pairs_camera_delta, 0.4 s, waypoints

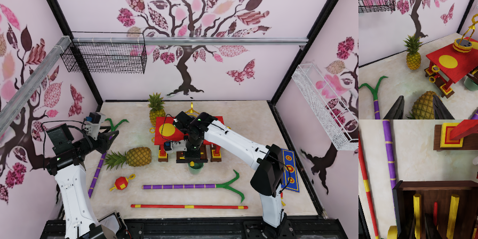R 36 163 802, -18 62 76, -2 -78 63, 16. L -263 44 714, 50 -40 77, 85 40 -34, 39. Camera 880, 0 -63 -77

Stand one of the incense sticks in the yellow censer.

R: position x=+0 y=+1 z=-2 rotation rx=+0.1 ry=+0.1 rz=-0.2 grip=-6 | L: position x=+0 y=+0 z=-1 rotation rx=-0.6 ry=+0.1 rz=-0.1 grip=+1
